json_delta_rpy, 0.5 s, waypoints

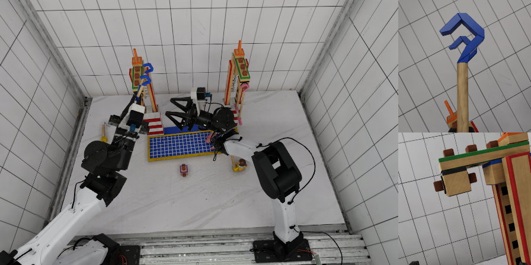R 424 73 305, 23 93 30, 96 -17 -23, 75. L 337 150 456, 88 -27 38, -7 -88 -46, 6. Camera -99 -2 933, 55 -2 -83, -4 -100 0

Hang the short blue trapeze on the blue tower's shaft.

{"right": {"position": {"x": 1.0, "y": 0.4, "z": -1.9}, "rotation": {"roll": 0.0, "pitch": 0.2, "yaw": -0.2}, "grip": 0.81}, "left": {"position": {"x": 63.5, "y": -18.6, "z": -111.8}, "rotation": {"roll": 13.8, "pitch": -4.8, "yaw": 5.2}, "grip": 0.00}}
